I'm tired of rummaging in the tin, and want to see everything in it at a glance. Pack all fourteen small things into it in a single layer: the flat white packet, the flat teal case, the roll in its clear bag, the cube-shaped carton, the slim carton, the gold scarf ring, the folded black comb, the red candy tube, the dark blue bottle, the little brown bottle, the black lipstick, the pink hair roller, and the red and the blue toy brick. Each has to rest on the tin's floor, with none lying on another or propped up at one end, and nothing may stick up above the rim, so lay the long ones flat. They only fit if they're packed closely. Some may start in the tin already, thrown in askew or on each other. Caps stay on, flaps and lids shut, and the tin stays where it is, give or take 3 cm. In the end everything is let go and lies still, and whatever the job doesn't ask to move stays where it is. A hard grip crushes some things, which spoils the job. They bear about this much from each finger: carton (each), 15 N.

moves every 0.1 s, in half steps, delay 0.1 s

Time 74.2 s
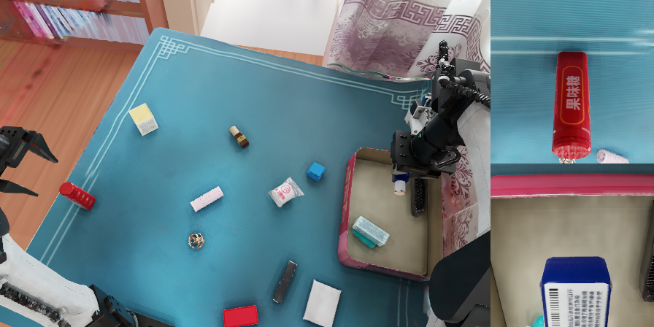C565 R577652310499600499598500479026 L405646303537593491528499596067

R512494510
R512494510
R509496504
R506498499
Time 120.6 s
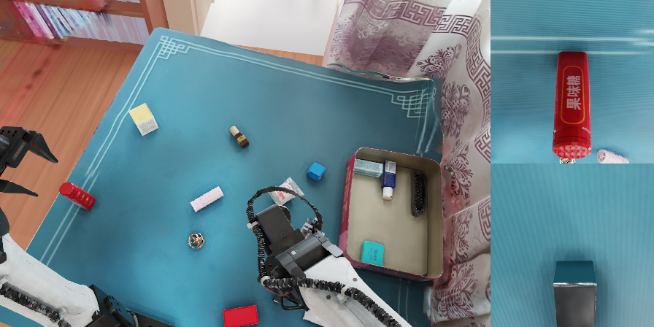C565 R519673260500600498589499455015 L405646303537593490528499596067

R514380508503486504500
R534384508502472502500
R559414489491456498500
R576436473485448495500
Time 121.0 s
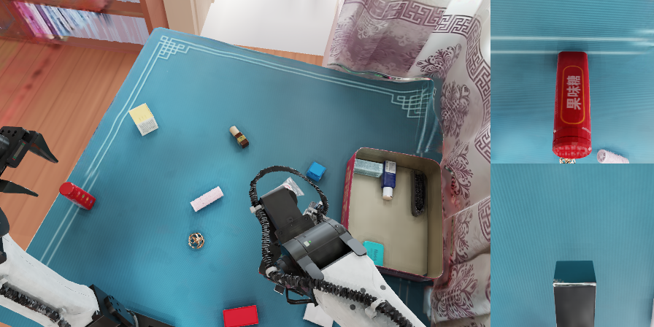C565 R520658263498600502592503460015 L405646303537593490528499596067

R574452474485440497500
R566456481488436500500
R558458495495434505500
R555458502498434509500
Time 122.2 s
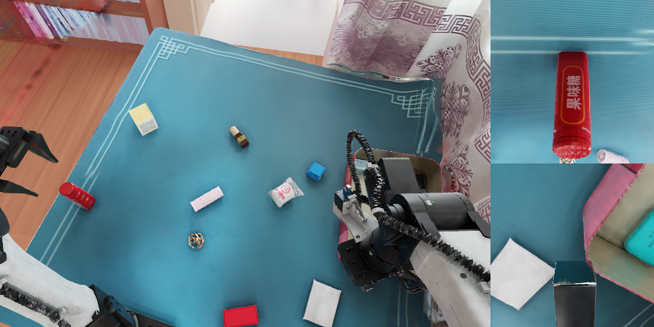C565 R551651265500600492593503536015 L405646303537593490528499596067

R555484502494432509500
R555486502493434507500
R557484501495434507500
R557486501496434509500
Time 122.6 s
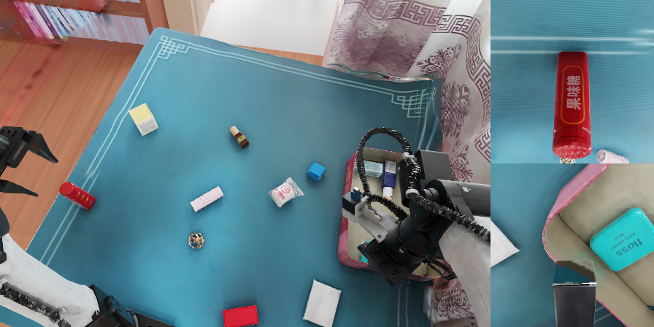C565 R560651267499600490579507561015 L405646303537593490528499596067

R559486499494434509500
R559488501493434507500
R559490499493434507500
R555490498493438507500
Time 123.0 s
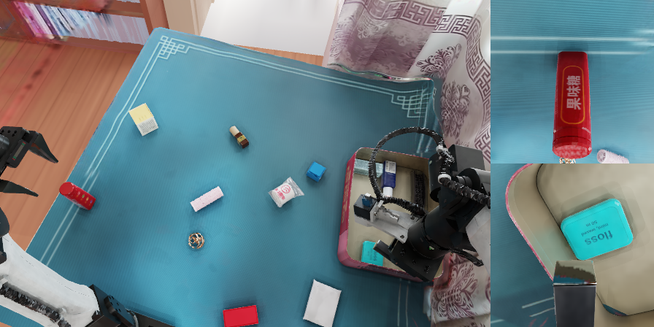C565 R569652269498599489559510580015 L405646303537593490528499596067

R542488494493450507500
R533490494495456505500
R529490490495462505500
R529492492495468505500
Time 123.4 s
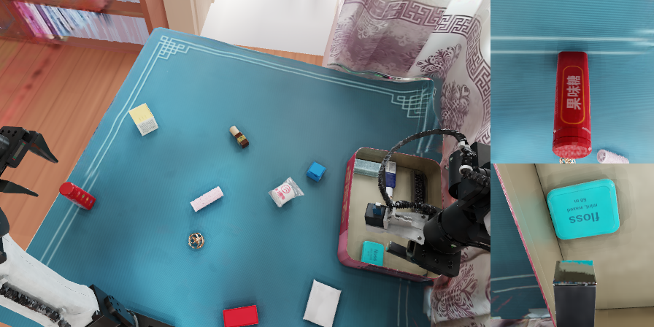C565 R576653270498599488538512592015 L405646303537593490528499596067

R528492495495472505500
R519490494496480503500
R517492493496482503500
R517494493496484503500
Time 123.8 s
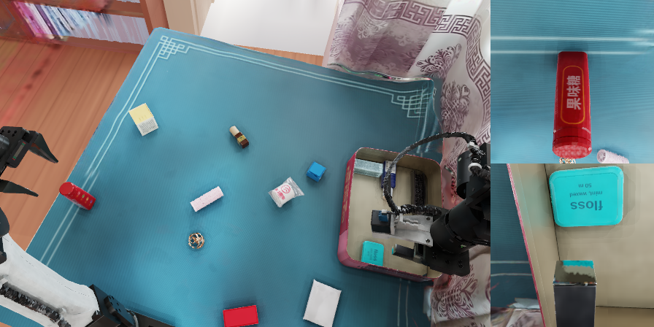C565 R578654270497599487529514595015 L405646303537593490528499596067

R519498494494484503500
R517500495494486503500
R514496497496488503500
R512490498500492500500
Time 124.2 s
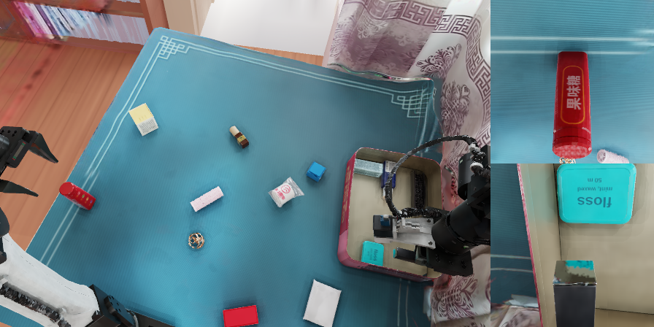C565 R580656269496599484524516596015 L405646303537593490528499596067

R512486500
R512486500
R510486500
R510486500
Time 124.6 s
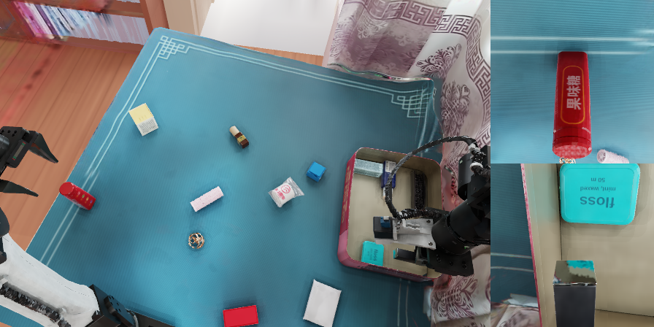C565 R580656269496599484522516596015 L405646303537593490528499596067

R508488499
R505490495
R501494494
R499496492
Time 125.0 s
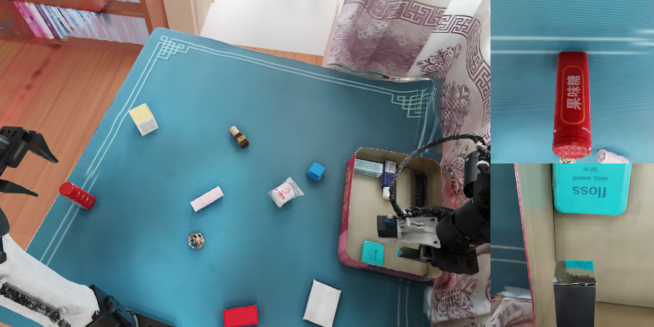C565 R581655270497599486521515597015 L405646303537593490528499596067

R497496493
R497498493
R497498494
hold
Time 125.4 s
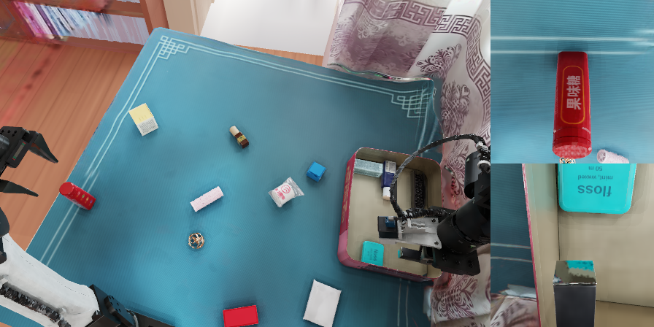C565 R581655269497599485521516597015 L405646303537593490528499596067

hold
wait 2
R504518509504500497500
R505536517506500497500
R507556515506500497500
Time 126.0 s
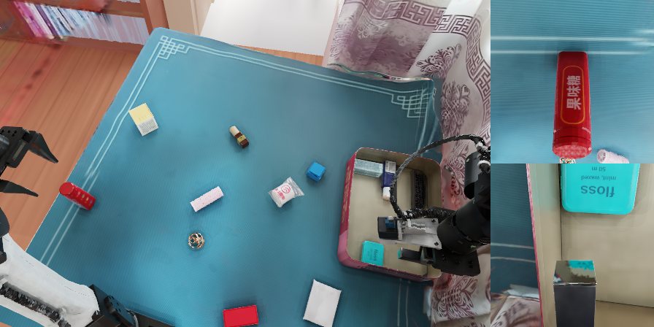C565 R581655269497599484521516597015 L405646303537593490528499596067

R504574511
R504566509
R503560507502500500500
R503554506500500500500
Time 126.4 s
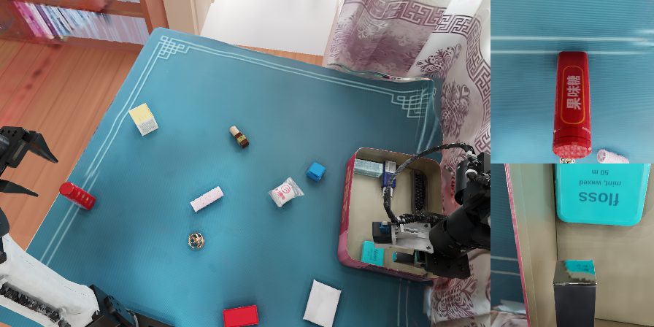C565 R581661269497599484521516597015 L405646303537593490528499596067

R500552500
R500544500
R502534502
R503526506
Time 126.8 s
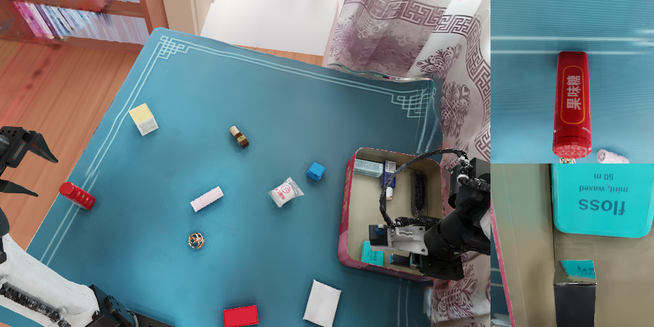C565 R581665268497599483521517596015 L405646303537593490528499596067

R503526504
R502526502
R502526502
R503528504
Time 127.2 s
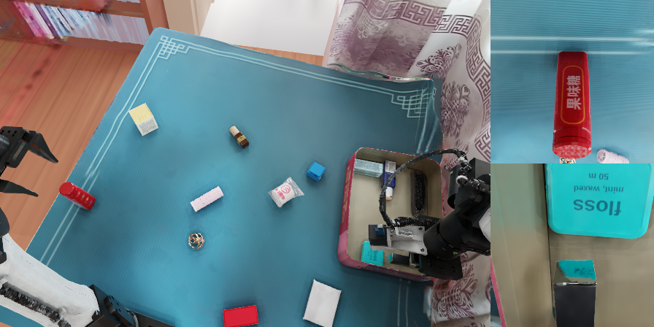C565 R581666269497599484521516596015 L405646303537593490528499596067

R503526507502500498500
R504524509
R503516507504500497500
R501516504
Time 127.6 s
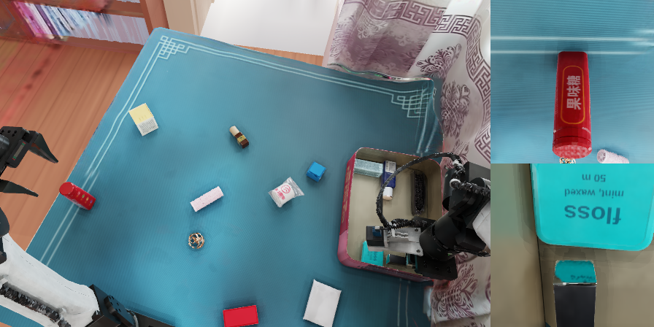C565 R582669269497599484521516596015 L405646303537593490528499596067

R498516500500500500500
R497518496
R498514498
R498510498
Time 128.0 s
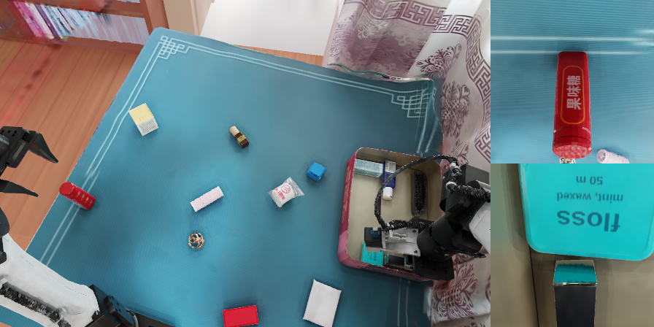C565 R582672269497599484521516596015 L405646303537593490528499596067

R498504500
hold
hold
hold
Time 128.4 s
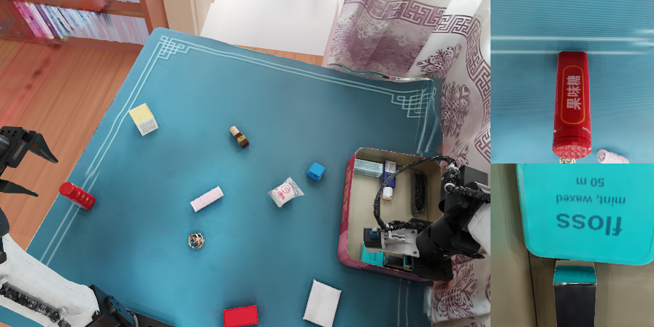C565 R581672269498599484521516597015 L405646303537593490528499596067

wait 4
R500502500498500500514
R500502500498500500510
R500500500500500500505
hold
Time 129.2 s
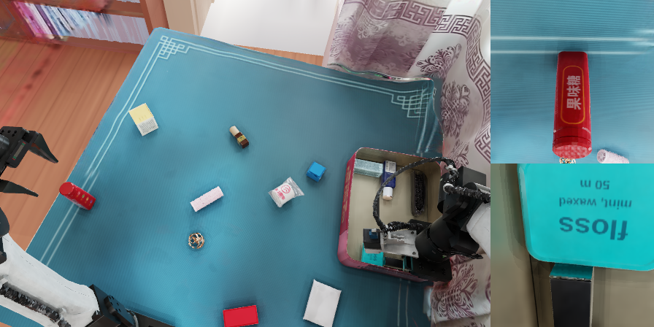C565 R581673268497599484521517596026 L405646303537593490528499596067

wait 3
R503476504
R503458507504500499500
R501424506
R499394504502500500500
